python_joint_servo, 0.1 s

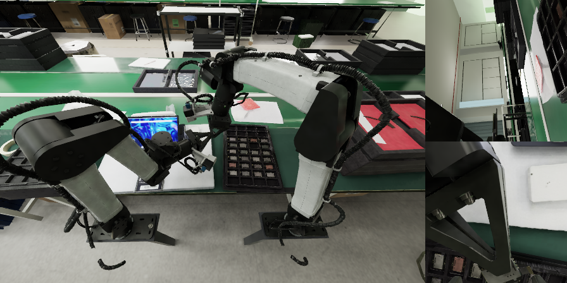R joints 38 111 106 -79 -13 -59, 285 -13 163, -6 23 -97, 99 13 -3, 48. L joints -37 102 18 83 18 96, 283 -1 137, 57 -82 -1, 8 7 -99, 1. Camera -77 -1 558, 62 -2 -79, -2 -100 1
right.servo_j([0.657, 1.944, 1.850, -1.380, -0.219, -1.025])
right.gripper.move(0.048)
left.servo_j([-0.653, 1.772, 0.319, 1.447, 0.311, 1.676])
left.gripper.move(0.001)

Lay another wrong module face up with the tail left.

right.servo_j([0.675, 1.920, 1.845, -1.375, -0.146, -0.340])
left.servo_j([-0.652, 1.769, 0.318, 1.431, 0.318, 1.678])
left.gripper.move(0.000)
